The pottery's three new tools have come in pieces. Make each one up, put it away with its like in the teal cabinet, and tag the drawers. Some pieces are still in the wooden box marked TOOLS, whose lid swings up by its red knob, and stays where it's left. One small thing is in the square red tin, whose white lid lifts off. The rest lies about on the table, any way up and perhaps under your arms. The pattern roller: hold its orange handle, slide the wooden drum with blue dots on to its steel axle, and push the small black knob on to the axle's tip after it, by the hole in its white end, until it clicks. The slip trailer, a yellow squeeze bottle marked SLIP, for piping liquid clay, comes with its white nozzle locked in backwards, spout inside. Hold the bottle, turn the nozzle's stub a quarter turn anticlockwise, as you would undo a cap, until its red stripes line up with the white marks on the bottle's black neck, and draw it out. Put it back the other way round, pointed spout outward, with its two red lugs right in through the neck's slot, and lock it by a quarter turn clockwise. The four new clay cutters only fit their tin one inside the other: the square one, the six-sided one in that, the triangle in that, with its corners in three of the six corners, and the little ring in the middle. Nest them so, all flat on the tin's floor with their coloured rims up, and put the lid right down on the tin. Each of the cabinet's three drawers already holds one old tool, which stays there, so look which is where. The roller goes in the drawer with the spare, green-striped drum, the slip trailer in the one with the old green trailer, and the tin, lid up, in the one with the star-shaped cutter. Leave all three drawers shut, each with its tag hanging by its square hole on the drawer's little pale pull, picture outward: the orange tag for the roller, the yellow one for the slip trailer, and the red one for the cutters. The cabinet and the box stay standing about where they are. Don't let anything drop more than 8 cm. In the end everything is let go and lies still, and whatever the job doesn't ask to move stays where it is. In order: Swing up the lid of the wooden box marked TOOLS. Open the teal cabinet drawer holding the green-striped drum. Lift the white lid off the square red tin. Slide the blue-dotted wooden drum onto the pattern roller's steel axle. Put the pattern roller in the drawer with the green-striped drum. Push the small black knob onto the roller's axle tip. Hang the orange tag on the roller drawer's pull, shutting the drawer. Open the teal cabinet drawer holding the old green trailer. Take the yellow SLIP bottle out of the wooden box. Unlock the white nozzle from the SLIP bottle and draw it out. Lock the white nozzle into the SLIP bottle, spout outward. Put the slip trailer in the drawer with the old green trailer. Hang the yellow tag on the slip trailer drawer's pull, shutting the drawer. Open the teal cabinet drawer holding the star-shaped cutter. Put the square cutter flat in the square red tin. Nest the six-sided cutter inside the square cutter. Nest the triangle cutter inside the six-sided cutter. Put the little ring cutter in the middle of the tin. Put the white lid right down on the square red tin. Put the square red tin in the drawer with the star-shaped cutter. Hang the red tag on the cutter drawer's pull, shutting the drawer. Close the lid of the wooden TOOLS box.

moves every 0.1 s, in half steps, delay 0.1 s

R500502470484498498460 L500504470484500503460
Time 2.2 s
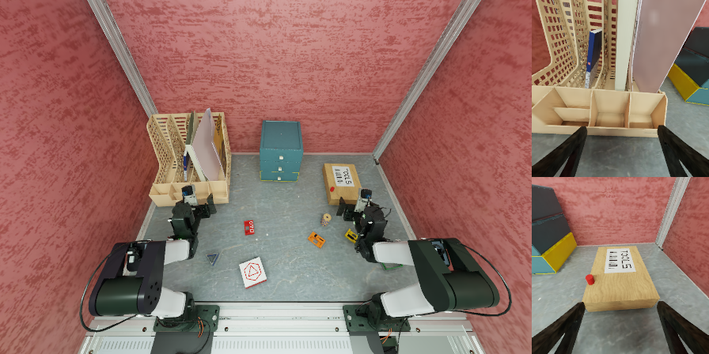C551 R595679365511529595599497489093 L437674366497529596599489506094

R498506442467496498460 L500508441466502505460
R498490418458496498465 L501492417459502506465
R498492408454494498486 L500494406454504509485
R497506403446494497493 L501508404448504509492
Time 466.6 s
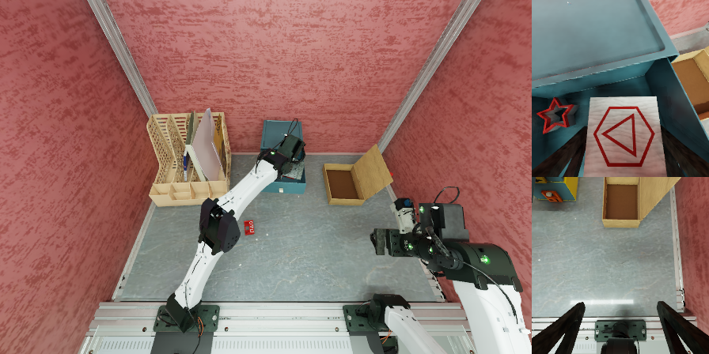C551 R595647310502586551600498500093 L527658391520576561595500469088

L501498504
L501498504
L501498504
L503494503
L502494505
L501494504
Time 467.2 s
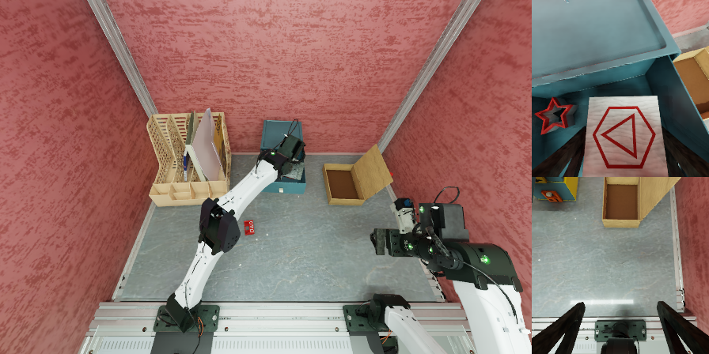C551 R595647310502586551600498500093 L527658391520576561595500469088

L501494503
L501496503
hold
hold
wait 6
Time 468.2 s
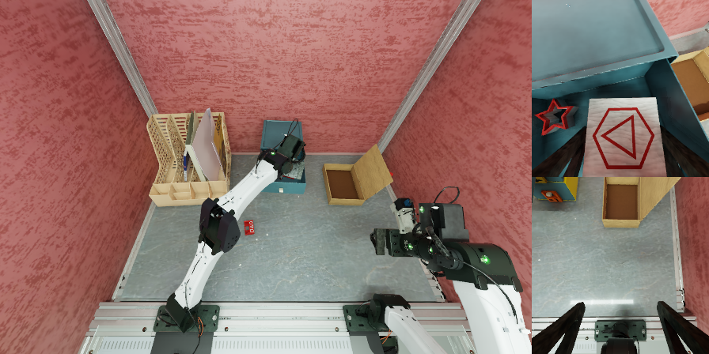C551 R595647310502586551600498500093 L527658391521576562595500469088

hold
hold
hold
R481506512499492497489 L500478500506500496500
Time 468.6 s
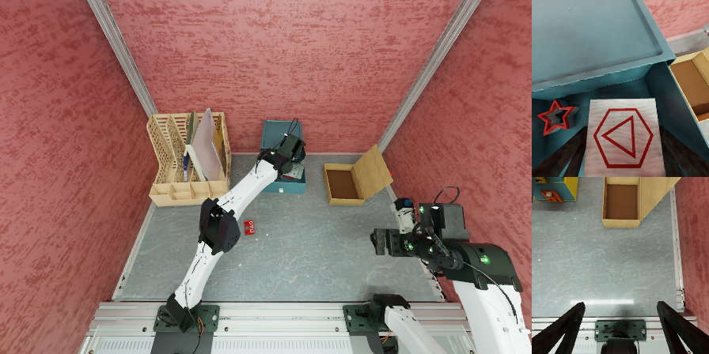C551 R595647310502586551600498500093 L527657391521576562595500469088

R459514525498486495489 L501454503512500491500
R439524533496476494494 L501440503515500488500
R434530540496474492500 L498424499517500489500
R448524538498480493500 L495418496517500489500
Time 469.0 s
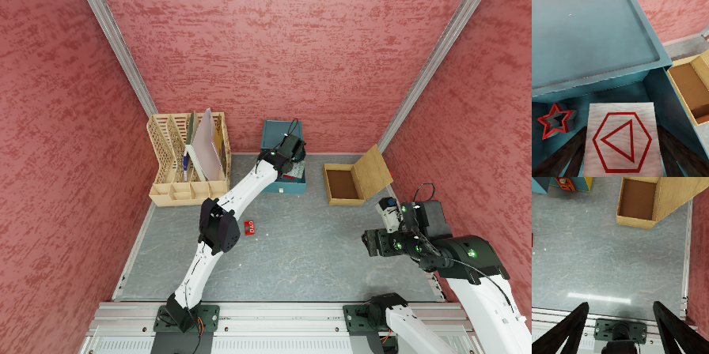C551 R587649312496588547599496515083 L528656392522574564595499469088

R444520537500478494500 L495396496520500486500
R439520537502476494500 L495384496525500484500
R443518533501478496500 L495390496523500485500
R441522534499476496500 L472406477517496489500
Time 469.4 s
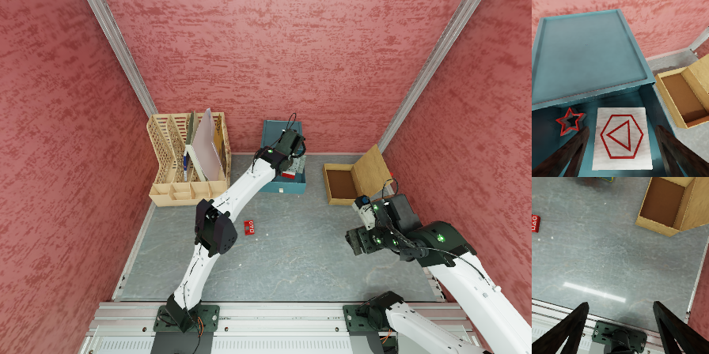C551 R576654315492590543595494532083 L528647393525568569595497469088

R436524534499472496500 L450426456511494493500
R440520531500472494500 L445444448508494496500
R442518530500472494500 L440454444505492498500
R442516530499472496500 L441464446503492499500
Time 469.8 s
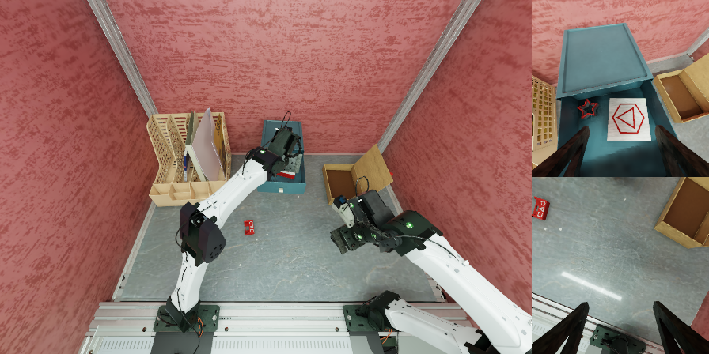C551 R567659319489592537589492546083 L522640387524566572595497470088

R440514531501470496500 L433482439497492501500
R449504528503474499500 L446486450496492501500
R445502529504474499500 L443488447496492499500
R440502529502472501500 L435488444496492501500
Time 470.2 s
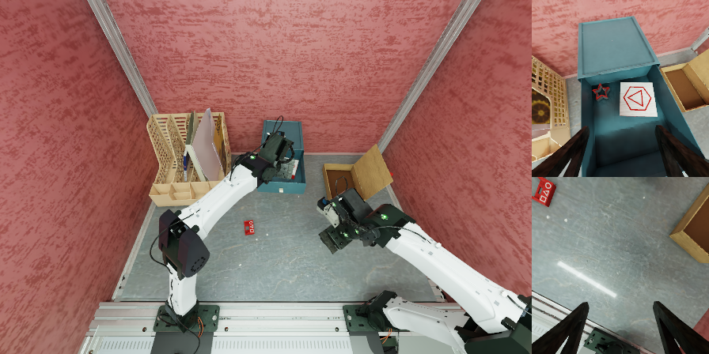C551 R560664321489594532582490557083 L515639379521567571596499472088

R430510530500468500500 L423498431492490504500
R444506526500474500500 L436490449496492501500
R442508524500472500500 L435492446494490500500
R438506524500470500500 L430500440490490503500
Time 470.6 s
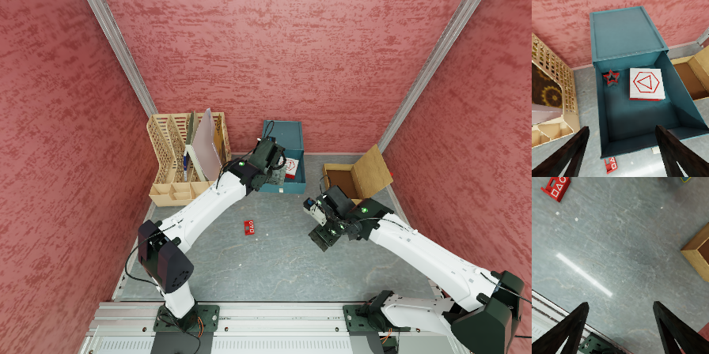C551 R552667324488595528572489569083 L506639371518569570597500475088

R428512527498466499500 L421510431488490504500
R443510522498474499500 L434506442490492503500
R446510521498472499500 L433504439490492503500
R442510519498470499500 L432506437489490502500
